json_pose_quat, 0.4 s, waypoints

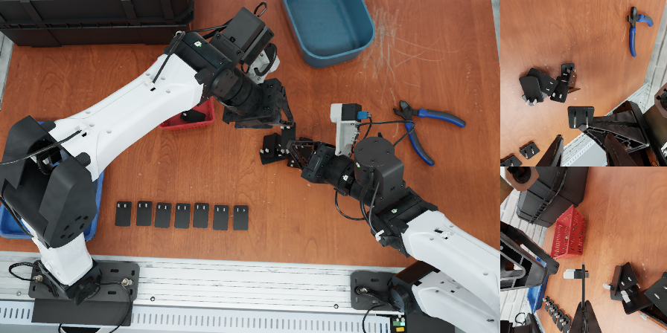R 253 -81 112, 55 72 -42, 18 -60 -78, 2. L 286 -48 147, -10 -59 -80, -8 -80 59, 37. Camera 8 4 855, 26 -1 -96, 4 -100 2
{"right": {"position": [0.253, -0.081, 0.112], "rotation": [0.446, -0.842, 0.053, -0.299], "gripper": 0.002}, "left": {"position": [0.286, -0.048, 0.147], "rotation": [0.311, 0.948, -0.052, -0.033], "gripper": 0.037}}

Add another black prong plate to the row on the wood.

{"right": {"rotation": [0.445, -0.842, 0.053, -0.299], "gripper": 0.000}, "left": {"position": [0.287, -0.055, 0.133], "rotation": [0.305, 0.951, -0.051, -0.028], "gripper": 0.038}}
